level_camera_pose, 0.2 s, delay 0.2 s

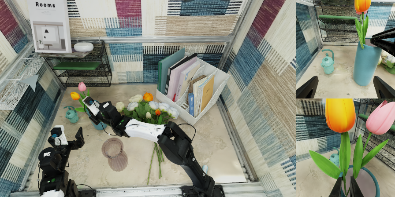R -296 658 469, -80 20 56, 55 -11 83, 16. L -372 690 360, -5 10 99, 100 0 5, 92. Camera 886, 0 78 63, 100 0 0
R426665367420520556555489583016 L407672340495510599600500505092

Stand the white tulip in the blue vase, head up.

R440654358419513558557490582016
